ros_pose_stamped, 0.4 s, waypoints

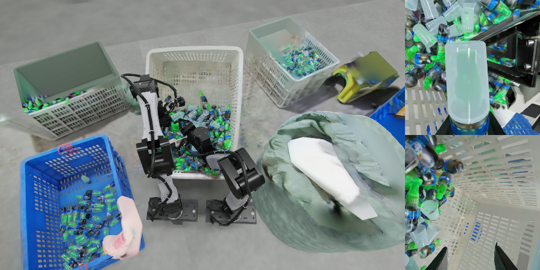R 367 112 468, 79 58 -19, -2 33 94, 44. L 337 175 521, 12 -25 -96, -87 -48 2, 31. Camera -173 14 1304, 50 0 -87, 4 -100 2
right_pose: {position: {x: 0.3670, y: 0.1122, z: 0.4680}, orientation: {x: 0.250, y: 0.729, z: 0.523, w: 0.364}}
right_gripper: {position: 0.0441}
left_pose: {position: {x: 0.3369, y: 0.1752, z: 0.5213}, orientation: {x: 0.854, y: -0.501, z: 0.115, w: 0.078}}
left_gripper: {position: 0.0310}

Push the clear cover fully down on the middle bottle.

right_pose: {position: {x: 0.3764, y: 0.1179, z: 0.5117}, orientation: {x: 0.237, y: 0.678, z: 0.566, w: 0.405}}
right_gripper: {position: 0.0451}
left_pose: {position: {x: 0.3366, y: 0.1752, z: 0.5213}, orientation: {x: 0.854, y: -0.501, z: 0.115, w: 0.079}}
left_gripper: {position: 0.0290}
